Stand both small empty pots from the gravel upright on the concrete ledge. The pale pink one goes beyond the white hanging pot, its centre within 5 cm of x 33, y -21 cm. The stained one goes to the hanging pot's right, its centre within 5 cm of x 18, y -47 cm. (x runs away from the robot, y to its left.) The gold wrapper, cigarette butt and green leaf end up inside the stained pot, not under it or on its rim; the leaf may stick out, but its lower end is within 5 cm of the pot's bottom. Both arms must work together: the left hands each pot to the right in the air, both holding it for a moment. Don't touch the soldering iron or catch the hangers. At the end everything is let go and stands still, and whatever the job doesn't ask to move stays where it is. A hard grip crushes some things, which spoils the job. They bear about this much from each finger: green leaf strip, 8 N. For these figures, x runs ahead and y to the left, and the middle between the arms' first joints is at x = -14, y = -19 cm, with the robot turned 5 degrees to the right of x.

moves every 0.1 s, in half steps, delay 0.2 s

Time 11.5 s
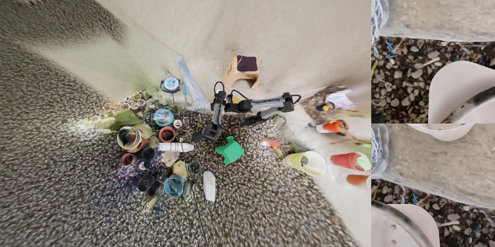C577 R590738344476586544597517519011 L571740341519596520598480502007

R504504498
R504502498
R504502498
R504502498
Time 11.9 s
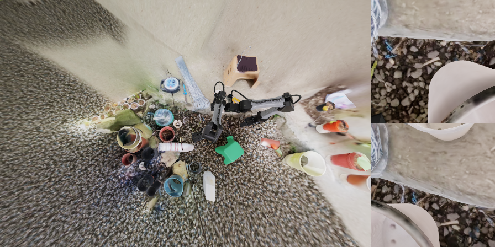C577 R590738343476587543597517520011 L571740341520596519598480501007

R504502498
R504502498
R504502498
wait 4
L498500502502500500524
L498500502502500500524
R494496502500504504494 L493500510504492502517
R467482508501512520493 L489502515502480504500
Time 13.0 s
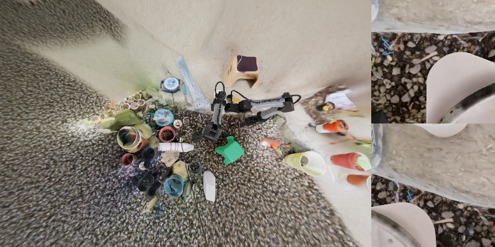C577 R596741342484590541597506526007 L573740339523596517597479491030

R457476509502514526493 L489504515502476504500
R459478509502514526493 L489504513502476502500
R463478510502514524493 L488488507500478502500
R471482508503512518493 L488472499498482500500
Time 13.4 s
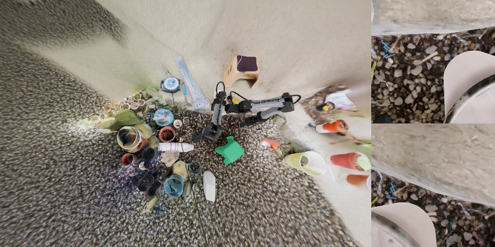C577 R595741342483589541597507525007 L572739339521596518598480492030

R481486509503508512493 L484448493498486500500
R492492507502506506493 L483432485498490498500
R500500504 L463436476496482500500
L444450464492476501500
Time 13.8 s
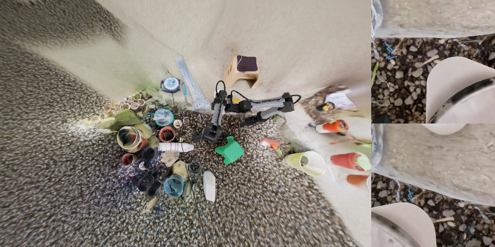C577 R591739343477587543597516520007 L572733341521595521598480495030

R525490512496500500493 L429490453486460503500
R549478521490500501493 L423520451484448505500
R583458543486486501493 L413560444484428505500
R610448559484474499493 L406592438482414505500
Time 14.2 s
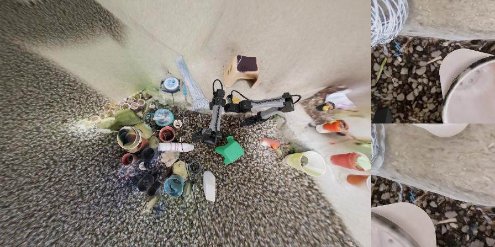C577 R593736346475587543597519518007 L561728336516596524597480513030

R616450565486454493493 L400610438486400503500
R605460559489440489493 L399614448492392503500
R589472556491428485493 L401614454500388502500
R577476553491422485493 L402614460504386502500
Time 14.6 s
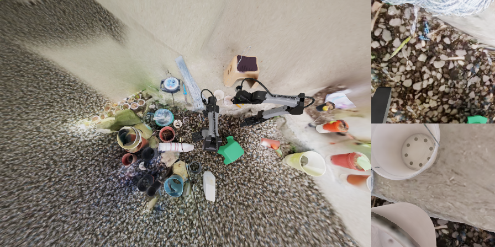C577 R611724363470587538594522525007 L546746325503598520581486557030

R560466564493424492493 L408610464508386503507
R545450575494428500493 L412606470510388503507
R525454588494440502493 L417600481514388503508
R512460593492450501493 L418596491518388503500
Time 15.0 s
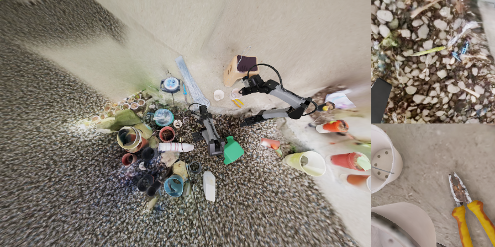C577 R625717381468590531588517543007 L532764317491598518539487591037

R488466593492466503493 L420590501520388505506
R474468591492478505493 L419586507520388505500
R455474581492490505493 L413576519521386509506
R445480577492500505493 L406570526523386513505
